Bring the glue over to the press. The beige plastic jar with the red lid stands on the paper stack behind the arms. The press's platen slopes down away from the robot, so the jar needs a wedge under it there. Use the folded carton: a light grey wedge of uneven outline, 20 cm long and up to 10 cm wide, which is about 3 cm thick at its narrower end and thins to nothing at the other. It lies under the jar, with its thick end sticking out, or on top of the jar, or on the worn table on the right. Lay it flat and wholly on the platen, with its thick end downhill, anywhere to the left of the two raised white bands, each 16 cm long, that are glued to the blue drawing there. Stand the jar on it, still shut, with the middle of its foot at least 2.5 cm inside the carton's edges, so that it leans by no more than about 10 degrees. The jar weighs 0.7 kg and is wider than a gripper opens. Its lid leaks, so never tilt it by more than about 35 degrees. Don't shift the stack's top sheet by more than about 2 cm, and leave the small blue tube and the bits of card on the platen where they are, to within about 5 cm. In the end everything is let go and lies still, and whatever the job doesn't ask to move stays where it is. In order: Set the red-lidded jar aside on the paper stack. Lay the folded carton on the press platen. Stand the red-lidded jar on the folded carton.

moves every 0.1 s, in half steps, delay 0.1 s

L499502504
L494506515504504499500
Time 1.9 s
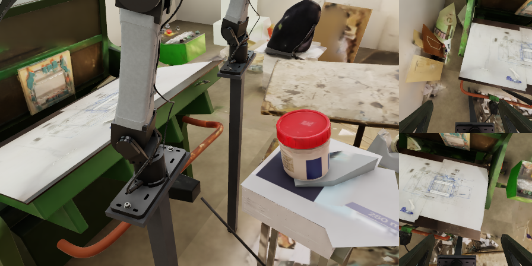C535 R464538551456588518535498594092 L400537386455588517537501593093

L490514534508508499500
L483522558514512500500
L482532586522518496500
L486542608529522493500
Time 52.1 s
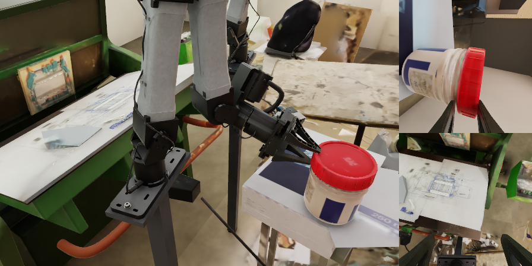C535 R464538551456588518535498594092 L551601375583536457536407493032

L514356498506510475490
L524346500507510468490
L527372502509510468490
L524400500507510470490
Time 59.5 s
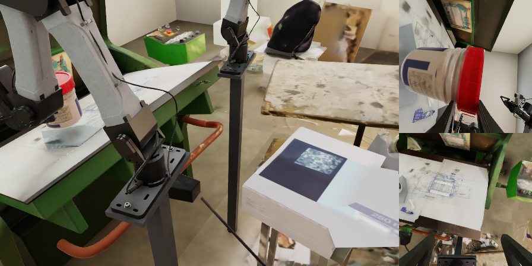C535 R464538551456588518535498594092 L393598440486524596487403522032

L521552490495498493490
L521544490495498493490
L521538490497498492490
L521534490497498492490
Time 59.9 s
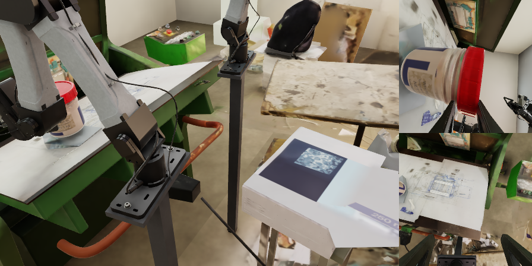C535 R464538551456588518535498594092 L393603440486524596488403522032

L523528490494498491490
L523524490494498491490
L523520492494498491528
L523520490494498491528
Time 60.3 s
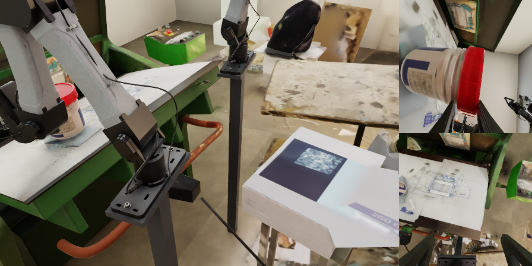C535 R464538551456588518535498594092 L393603440487523596488403521040

L521524490494498491519
L514530487490492490500
L512530488490490490500
L508528488490490491500
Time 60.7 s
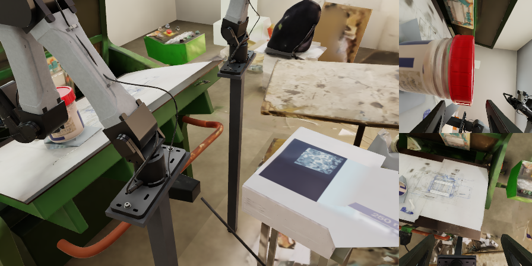C535 R464538551456588518535498594092 L395604440489522597487403521058

L503516481493492495510
L501504471495494497510
L502490453498496500515
L505482444498500502511
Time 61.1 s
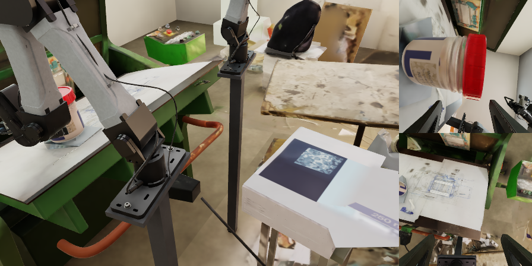C535 R464538551456588518535498594092 L395605435485526595482405524073

L509484460501504504505
L515456459503506508515
L522432448503508506515
L514438461506508509507
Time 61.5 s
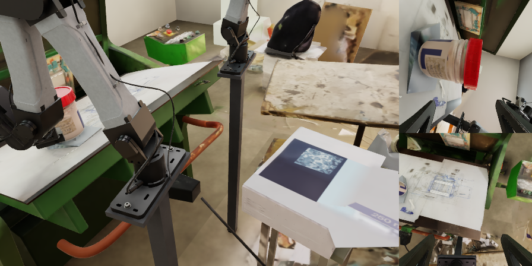C535 R464538551456588518535498594092 L397601426485530594476406526092

L506456485507508519500
L508490501506510509500
L509498503502506502500
L507498503502506502500
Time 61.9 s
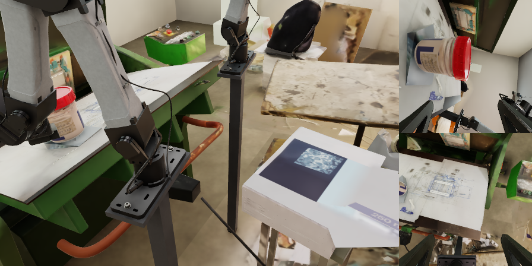C535 R464538551456588518535498594092 L397595424484527595484404524092

L504500501
L504498501
hold
hold
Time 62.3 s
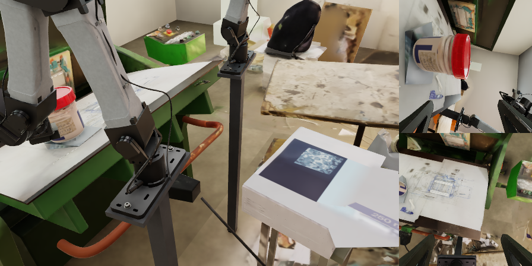C535 R464538551456588518535498594092 L398595424486526596485404524092

hold
hold
L496502501
L496502501
L496502499
L496502499
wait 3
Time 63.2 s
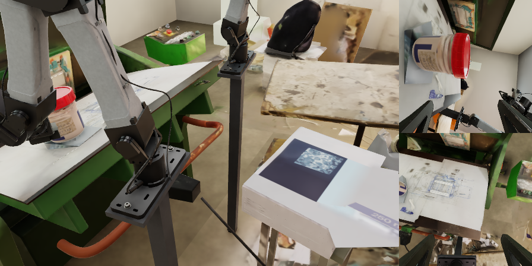C535 R464538551456588518535498594092 L397595424486526596485404523092

hold
hold
hold
hold
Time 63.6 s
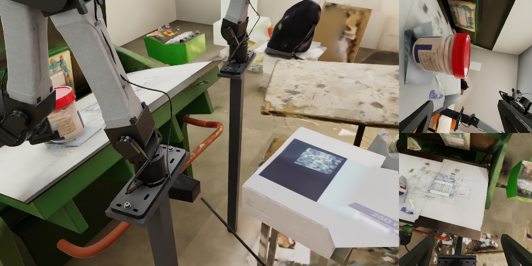C535 R464538551456588518535498594092 L397595424487526596485404524092

hold
hold
hold
hold
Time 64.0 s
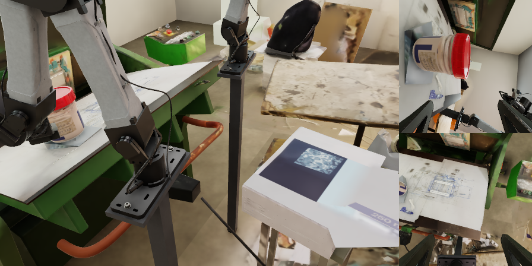C535 R464538551456588518535498594092 L397595424487526596485404524092

done
